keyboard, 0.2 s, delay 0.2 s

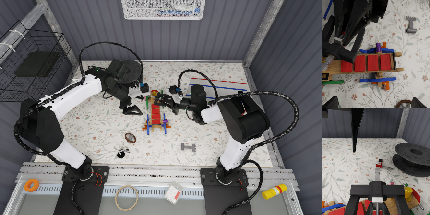R -4 684 510, -93 17 33, 32 -10 94, 10. L -100 647 453, 64 77 -2, 0 -3 -100, 85. Camera 818, -1 83 56, 100 1 0

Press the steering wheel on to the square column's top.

R> x10 L> a15 f15 s15 k3 q3 j3
